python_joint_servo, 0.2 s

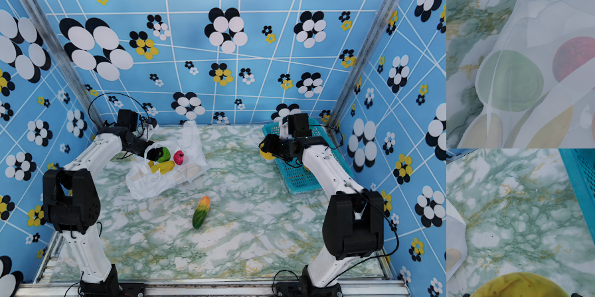R joints 5 96 79 -33 -19 24, 444 -209 192, 57 38 -73, -6 -87 -49, 62. L joints -3 112 92 -42 10 17, 481 244 137, 45 -20 -87, -40 -92 1, 89. Camera -117 -46 879, 63 1 -77, 0 -100 -1
right.servo_j([0.096, 1.679, 1.374, -0.577, -0.331, 0.419])
right.gripper.move(0.062)
left.servo_j([-0.053, 1.946, 1.610, -0.727, 0.182, 0.300])
left.gripper.move(0.089)

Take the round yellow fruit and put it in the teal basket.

right.servo_j([0.037, 1.754, 1.474, -0.733, -0.224, 0.732])
right.gripper.move(0.021)
left.servo_j([-0.047, 1.951, 1.616, -0.731, 0.172, 0.309])
left.gripper.move(0.090)
